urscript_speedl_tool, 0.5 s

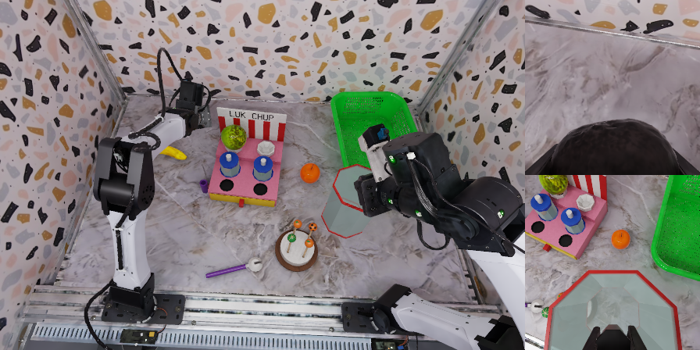R 211 512 298, -20 76 61, 94 -2 33, 20. L -215 745 682, -16 70 69, 98 3 19, 71. Camera 843, 2 85 53, 100 -2 0

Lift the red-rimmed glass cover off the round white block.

speedl(in_tool([-0.034, 0.101, 0.005, -0.13, 0.01, 0.13]), a=5) # right
rq_move(220) # right
speedl(in_tool([-0.029, 0.018, 0.097, 0.00, -0.01, 0.01]), a=5) # left
rq_move(66) # left
